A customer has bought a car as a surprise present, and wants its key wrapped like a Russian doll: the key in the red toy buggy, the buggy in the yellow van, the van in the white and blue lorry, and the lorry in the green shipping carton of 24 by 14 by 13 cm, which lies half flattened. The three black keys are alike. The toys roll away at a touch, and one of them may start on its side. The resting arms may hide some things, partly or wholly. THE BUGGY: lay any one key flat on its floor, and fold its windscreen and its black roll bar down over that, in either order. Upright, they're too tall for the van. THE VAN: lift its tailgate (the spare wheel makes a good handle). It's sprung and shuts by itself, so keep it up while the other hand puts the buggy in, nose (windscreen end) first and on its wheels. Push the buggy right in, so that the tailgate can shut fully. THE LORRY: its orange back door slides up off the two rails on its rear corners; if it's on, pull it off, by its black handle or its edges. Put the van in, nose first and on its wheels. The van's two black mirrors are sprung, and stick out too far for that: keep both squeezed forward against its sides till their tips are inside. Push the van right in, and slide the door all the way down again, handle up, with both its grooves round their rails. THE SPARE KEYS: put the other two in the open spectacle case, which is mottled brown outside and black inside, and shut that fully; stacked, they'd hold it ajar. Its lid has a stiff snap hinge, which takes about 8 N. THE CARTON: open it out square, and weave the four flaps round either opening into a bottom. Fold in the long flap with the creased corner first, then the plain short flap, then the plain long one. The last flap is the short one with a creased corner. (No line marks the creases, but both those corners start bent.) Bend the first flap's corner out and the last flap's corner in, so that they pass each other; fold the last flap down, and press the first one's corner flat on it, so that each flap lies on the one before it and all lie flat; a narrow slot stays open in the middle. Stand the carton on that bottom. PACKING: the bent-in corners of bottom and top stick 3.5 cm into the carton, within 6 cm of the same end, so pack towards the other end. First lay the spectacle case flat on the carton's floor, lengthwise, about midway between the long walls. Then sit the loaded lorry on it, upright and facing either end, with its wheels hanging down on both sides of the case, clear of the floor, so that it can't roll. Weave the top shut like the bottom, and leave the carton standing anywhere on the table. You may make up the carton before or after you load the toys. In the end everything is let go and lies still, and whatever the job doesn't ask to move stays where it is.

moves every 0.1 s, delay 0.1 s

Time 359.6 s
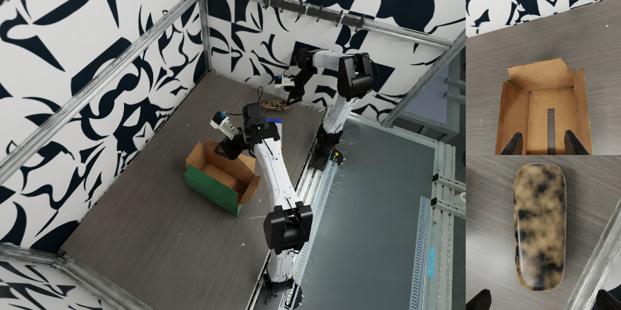C561 R574720456468595502505499600090 L491675352431569523551523583039

L488493478513503501500
L489501480510504501500
L492502486507504500500
L492501487507503501500
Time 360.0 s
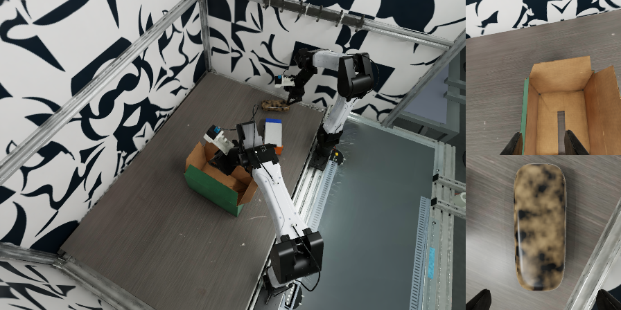C561 R574720456468595502505499600090 L487676341431566528551517584039

L493500491507503501500
L494506487506503500500
L495501492505502500500
L496498496505503500500
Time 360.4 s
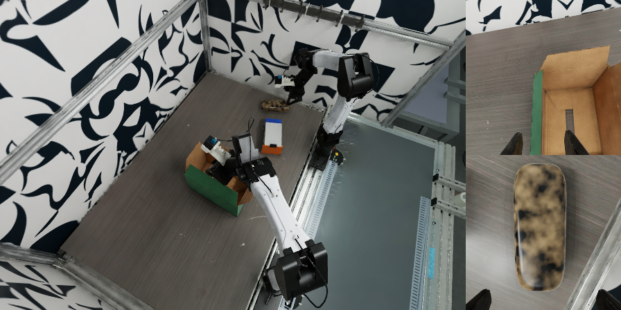C561 R574720456468595502505499600090 L485680335431566530552516584039

L497498498505503501500
L496500495504502500500
L497500494504502500500
L497496497505502500500
